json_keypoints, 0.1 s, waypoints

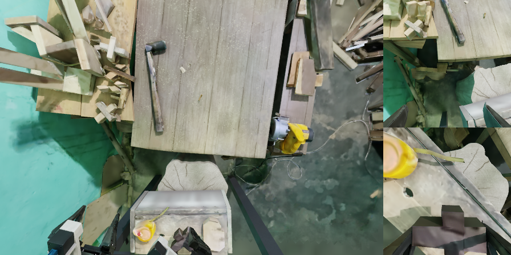R 142 14 53, 19 24 -95, 75 -66 -2, 74. L 249 226 106, 65 -14 -74, -22 -98 0, 87. Camera 492 -31 500, -5 4 -100, 0 -100 -4
{"right": {"points": [119.7, -14.2, 167.3, 107.1, 45.2, 53.8, 177.1, -16.9, 52.0]}, "left": {"points": [170.3, 242.9, 195.6, 237.3, 173.7, 106.3, 260.3, 278.1, 106.6]}}

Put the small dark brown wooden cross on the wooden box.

{"right": {"points": [102.6, 4.9, 157.9, 110.6, 53.2, 45.3, 149.4, 17.9, 45.1]}, "left": {"points": [169.9, 242.6, 195.9, 237.2, 173.1, 106.7, 260.1, 278.5, 107.1]}}
